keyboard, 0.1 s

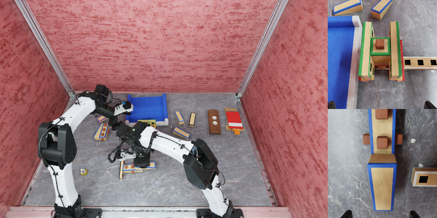R -91 791 341, -1 100 0, -4 0 100, 57. L -179 742 534, 73 68 3, 4 0 -100, 88. Camera 893, 0 77 64, 100 0 0

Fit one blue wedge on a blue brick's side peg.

R> f4
